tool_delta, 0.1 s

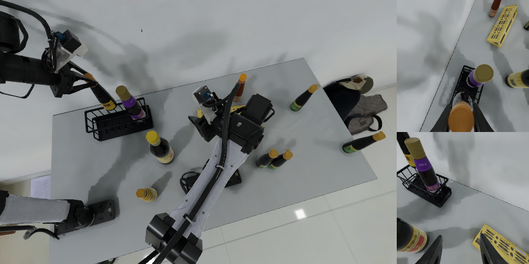R -10 503 258, -63 47 61, 70 2 71, 44. L -310 425 326, 54 75 38, 57 1 -82, 24. Camera 715, -1 93 37, 100 1 0

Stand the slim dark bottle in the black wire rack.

R500500500500500500501 L497501507498504500476
